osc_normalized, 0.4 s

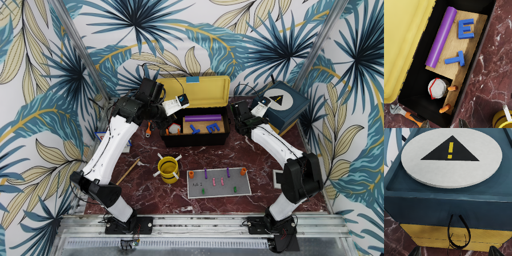R 423 -285 220, 62 -63 -46, -72 -70 -1, 56. L 344 103 335, 47 -41 -78, -86 -40 -31, 23. Camera -146 11 974, 56 2 -83, 0 -100 -2

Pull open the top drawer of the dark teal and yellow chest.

[0.070, -0.117, -0.095, -0.008, 0.022, -0.009, -0.18, 0.000, 0.000, 0.000, 0.000, 0.000, 0.000, 0.49]
